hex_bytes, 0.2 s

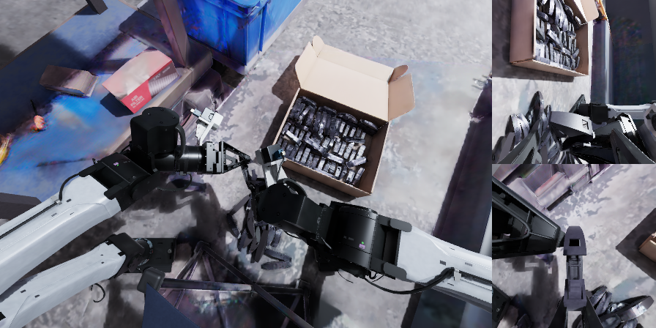R 21 436 84, -50 69 52, 86 34 37, 15. L -17 414 136, 91 41 10, 42 -88 -20, 71. Camera 610, 0 96 29, 100 0 0

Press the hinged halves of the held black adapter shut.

800800800800800808FFF7F67FB85D8017EA8055CC
